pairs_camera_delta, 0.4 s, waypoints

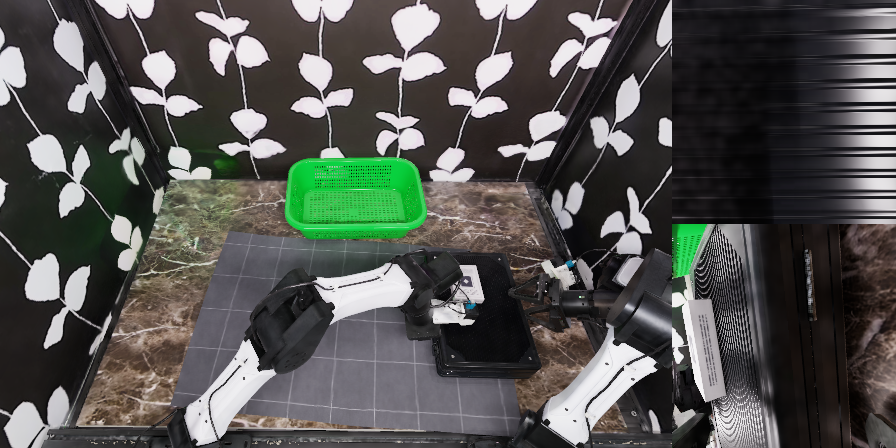R 420 181 884, -76 12 64, 56 62 55, 92. L 204 241 879, 32 62 72, -2 76 -64, 11. Camera 860, 0 -63 -77

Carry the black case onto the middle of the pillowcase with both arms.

R: position x=+0 y=+0 z=+0 rotation rx=-0.1 ry=+0.0 rz=+0.1 grip=+1 | L: position x=+4 y=-36 z=-37 rotation rx=-9.7 ry=+1.5 rz=-2.1 grip=-11
